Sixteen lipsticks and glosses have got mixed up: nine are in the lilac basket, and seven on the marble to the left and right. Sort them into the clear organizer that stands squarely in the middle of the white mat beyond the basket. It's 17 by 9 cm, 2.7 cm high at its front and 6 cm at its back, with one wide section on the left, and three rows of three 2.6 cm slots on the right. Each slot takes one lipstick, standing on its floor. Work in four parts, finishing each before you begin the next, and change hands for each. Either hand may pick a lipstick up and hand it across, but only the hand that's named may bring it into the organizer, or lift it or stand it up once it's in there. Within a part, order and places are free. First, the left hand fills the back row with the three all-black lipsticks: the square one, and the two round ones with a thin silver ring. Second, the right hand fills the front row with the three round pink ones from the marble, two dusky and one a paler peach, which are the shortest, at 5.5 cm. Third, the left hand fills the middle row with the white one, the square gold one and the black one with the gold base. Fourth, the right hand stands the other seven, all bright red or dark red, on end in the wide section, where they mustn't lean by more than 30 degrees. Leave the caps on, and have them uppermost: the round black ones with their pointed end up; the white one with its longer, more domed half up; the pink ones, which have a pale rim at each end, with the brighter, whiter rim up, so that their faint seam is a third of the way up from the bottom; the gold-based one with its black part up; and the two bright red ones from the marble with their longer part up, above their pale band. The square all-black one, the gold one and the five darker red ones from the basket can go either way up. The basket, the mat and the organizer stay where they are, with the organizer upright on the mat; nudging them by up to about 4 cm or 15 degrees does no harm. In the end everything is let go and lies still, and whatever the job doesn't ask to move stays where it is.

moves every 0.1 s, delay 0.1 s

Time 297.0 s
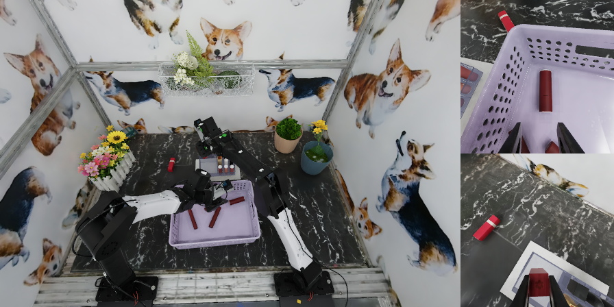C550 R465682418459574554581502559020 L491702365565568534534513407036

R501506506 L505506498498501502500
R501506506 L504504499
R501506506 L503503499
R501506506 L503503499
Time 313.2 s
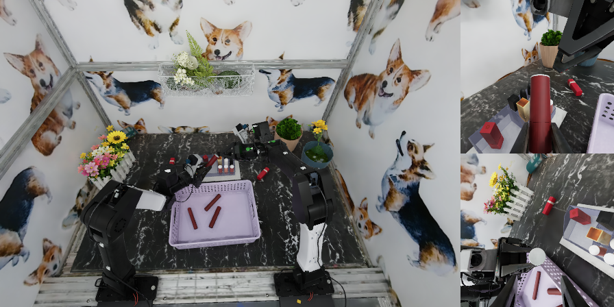C550 R488672398411543515546578542044 L473682393575511565565506424021

R484507504
R488503504503500500500
R490501505504500501500
R490500505504500501500
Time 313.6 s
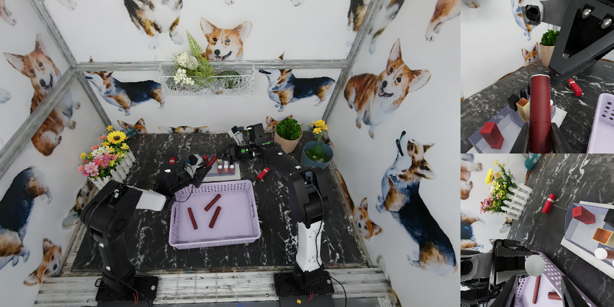C550 R484675398411544515546579541044 L473682393575511565565506424021

R490500505503500501500
R490502504
R490501504
R491499504503500501500
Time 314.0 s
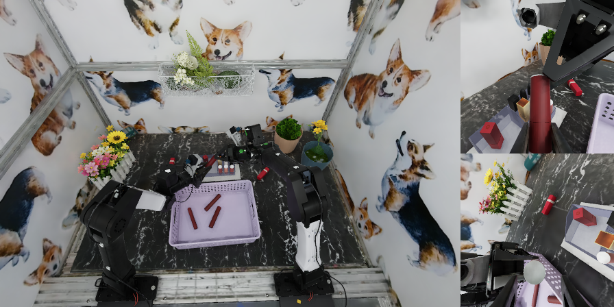C550 R482676398412544515546578541044 L473682393575511565565506424021

R492498504504500501500
R493496504504500501500
R493497504503500501500
R494497503
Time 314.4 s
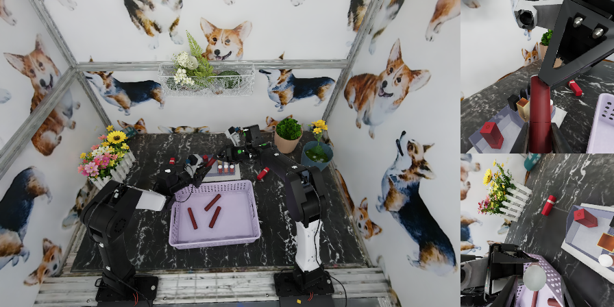C550 R481676398412544516547578542044 L473682393575511565565506424021

R495497503
R495497503503499501500
R496496503503499501500
R496496503503499501500
R496495503503499501500
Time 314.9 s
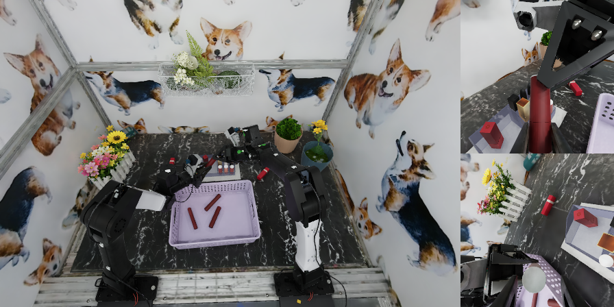C550 R481677399412545516547578541044 L473682393575511565565506424021

R497495503503500501500
R498496502
hold
hold
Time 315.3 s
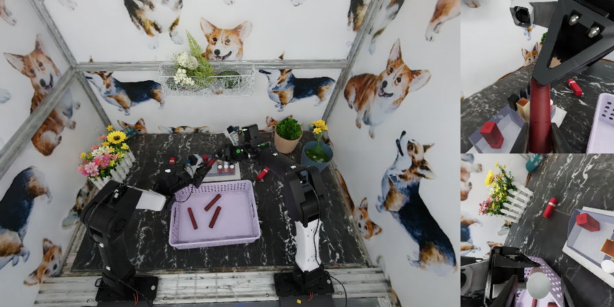C550 R480676399411543516546577544044 L473682393575511565565506424021

R500500500500500500468
R500501499500500500468
R500501499500500500483
R500501499500500500492
